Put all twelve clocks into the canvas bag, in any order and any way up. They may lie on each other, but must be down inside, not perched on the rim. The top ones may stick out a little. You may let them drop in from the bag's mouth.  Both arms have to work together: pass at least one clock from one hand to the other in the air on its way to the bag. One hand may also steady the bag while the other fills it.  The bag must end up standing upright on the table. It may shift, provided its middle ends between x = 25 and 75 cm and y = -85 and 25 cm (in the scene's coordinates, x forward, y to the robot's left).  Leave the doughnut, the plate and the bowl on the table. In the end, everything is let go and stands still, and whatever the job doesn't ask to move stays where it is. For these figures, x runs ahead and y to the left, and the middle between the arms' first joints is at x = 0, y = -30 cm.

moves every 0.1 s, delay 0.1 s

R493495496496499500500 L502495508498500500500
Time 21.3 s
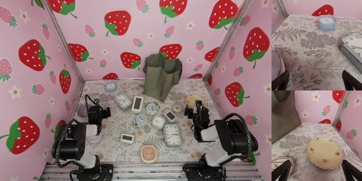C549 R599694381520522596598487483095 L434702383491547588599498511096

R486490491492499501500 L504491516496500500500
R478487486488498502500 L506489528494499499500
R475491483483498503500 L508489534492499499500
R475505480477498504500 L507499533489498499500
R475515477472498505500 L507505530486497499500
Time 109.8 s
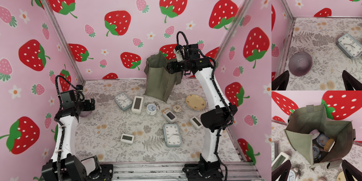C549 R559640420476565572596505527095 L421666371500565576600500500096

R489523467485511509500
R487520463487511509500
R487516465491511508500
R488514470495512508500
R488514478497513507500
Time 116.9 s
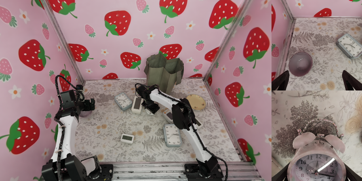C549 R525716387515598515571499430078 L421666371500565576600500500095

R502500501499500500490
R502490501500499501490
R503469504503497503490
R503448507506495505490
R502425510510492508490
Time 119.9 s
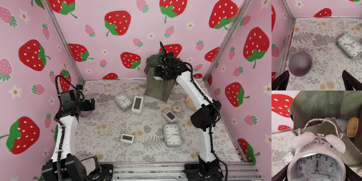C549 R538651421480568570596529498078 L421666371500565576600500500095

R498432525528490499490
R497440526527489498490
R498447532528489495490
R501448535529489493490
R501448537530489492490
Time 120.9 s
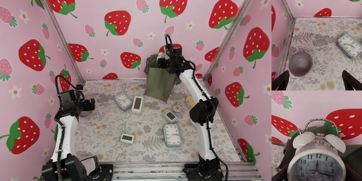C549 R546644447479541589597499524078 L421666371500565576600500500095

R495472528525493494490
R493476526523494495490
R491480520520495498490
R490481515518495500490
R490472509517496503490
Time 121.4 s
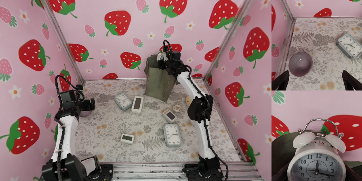C549 R547652456478533592595486528078 L421666371500565576600500500095

R491464505516496504490
R492466502512497503490
R492467500511497503490
R492468500510497504518
R493468500510498504518
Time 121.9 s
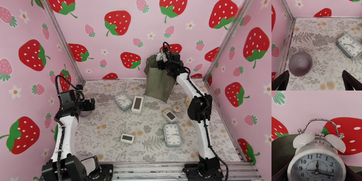C549 R547651458477528593595484528078 L421666371500565576600500500095

R493470499509498504517
R494476498506498503500
R495483497503498502500
R497487497
R499493497
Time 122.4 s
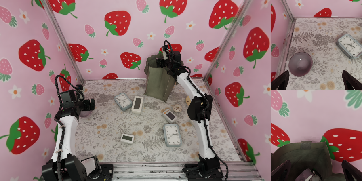C549 R546644458475520595595484528095 L421666371500565576600500500095

R500499498
R504493489
R507486480
R511478469
R513465463501500502500
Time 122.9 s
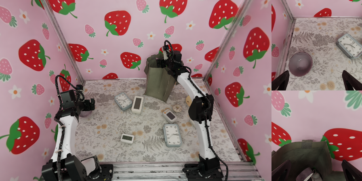C549 R547644454475523594594485529095 L421665371500565576600500500095

R513467462497500503500
R513476464492501503500
R514494465483501502500
R516514464475501500500
R516522463471501499500
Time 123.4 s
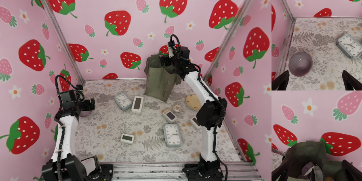C549 R550631441473528592595489531095 L421665371500565576600500500095

R517520461470502498500
R513515467477502499500
R512516469480501499500
R512526472479501498500
R512524473480501498500
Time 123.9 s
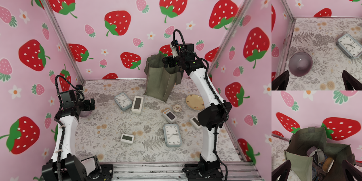C549 R554633432474549584595495532095 L421665371500565576600500500095

R511514477485502499500
R509516482488501499500
R508520484488501499500
R509517485490501499500
R509514484491501500500
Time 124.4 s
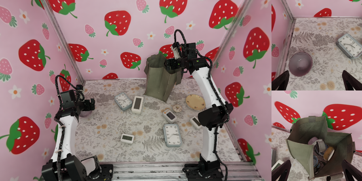C549 R556635427475557579595497532095 L421665371500565576600500500095

R509511483492501500500
R508508483492501500500
R507505486494501500500
R506505489495501500500
R505504491496501500500
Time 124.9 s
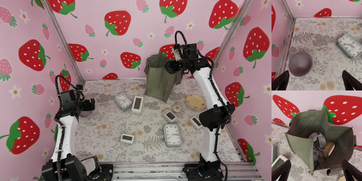C549 R557637424475560576595499532095 L421665371500565576600500500095

R505503491496501500500
R505504491496501500500
R505504492496501500500
R504503493497501500500
R503503495
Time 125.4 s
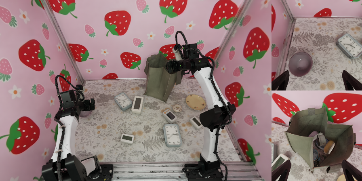C549 R558636422476562575595500531095 L421665371500565576600500500095

R501504498
R500504500
R500503501
R500502501
R500501502
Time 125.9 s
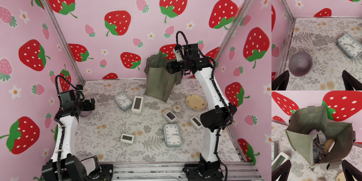C549 R559637421476563574595500531095 L421665371500565576600500500095

R500501502
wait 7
R499502501
R499503501
R499503501
R499504501
R498504500
R493506495498500500500
R486510489495500501500
R480514480493501503500
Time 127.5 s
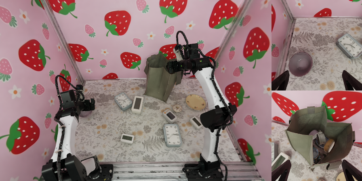C549 R558638421476563574595501530095 L421665371500565576600500500095

R472516469491501504500
R468516457489502504500
R467508448491503505500
R469507440490505505500
R472512434489506504500
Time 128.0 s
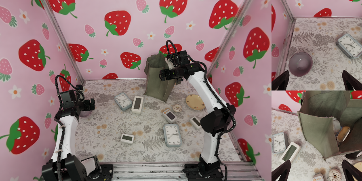C549 R544649406471574560594511531095 L421665371500565576600500500095

R475518430488507503500
R480527425486508501500
R487532420486509500500
R494534418486510499500
R503535417487511497500
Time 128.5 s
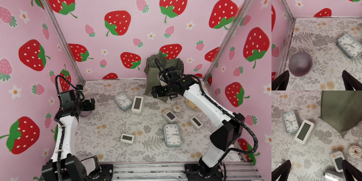C549 R532662375472585544595518525095 L421665371500565576600500500095

R510536419489511496500
R518539421490512494500
R525541425491512493500
R531541431493512492500
R536542437494511491500
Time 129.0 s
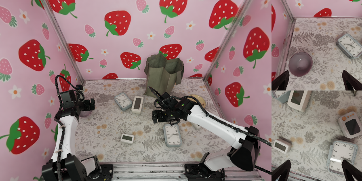C549 R535679342481593531598515516095 L421665371500565576600500500095

R540540443496511491500
R542538450498510491500
R542536458499509491500
R541532466500509491500
R538528473501508491500
